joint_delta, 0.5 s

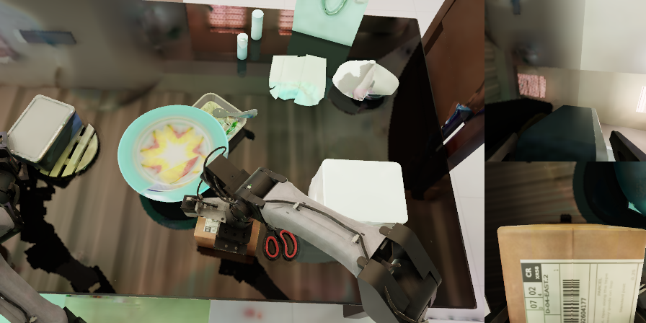R joints 51 114 90 -53 -6 -31, 255 33 79, 4 22 -97, 99 -15 1, 92. L joints 41 126 51 59 30 -82, 434 580 53, 95 16 -25, 25 4 97, 91. Camera 7 13 903, 44 0 -90, 3 -100 2

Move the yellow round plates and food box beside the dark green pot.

R500500500500504500476 L500501499496506497449
